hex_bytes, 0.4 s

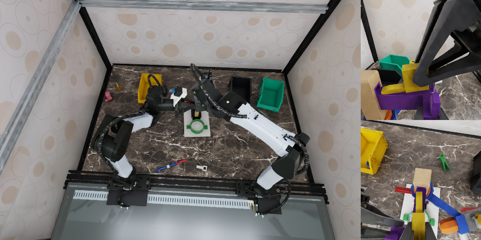R 94 706 475, -12 72 68, 99 1 16, 12. L 60 739 468, 100 2 2, 2 0 -100, 14. Camera 978, 0 89 47, 100 0 0

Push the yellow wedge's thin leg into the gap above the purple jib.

80480581A800800800FFF8257E980B822808834FFF
